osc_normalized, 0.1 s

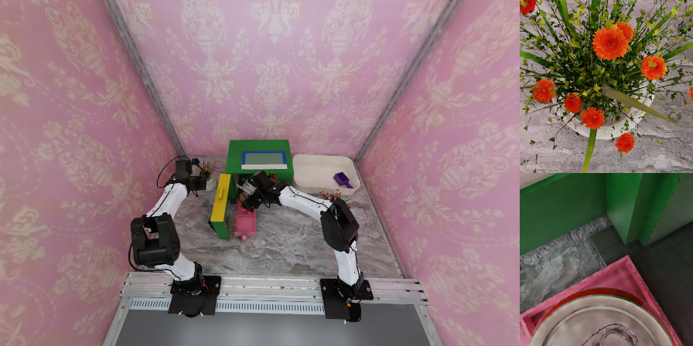R 355 110 121, 28 58 -77, 89 -46 -1, 88. L 431 356 149, 64 0 -77, 1 -100 0, 49. Camera -100 40 889, 63 2 -78, 2 -100 0

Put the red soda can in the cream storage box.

[0.004, 0.011, -0.013, -0.006, 0.003, 0.000, -0.90, 0.000, 0.000, 0.000, 0.000, 0.000, 0.000, -0.07]
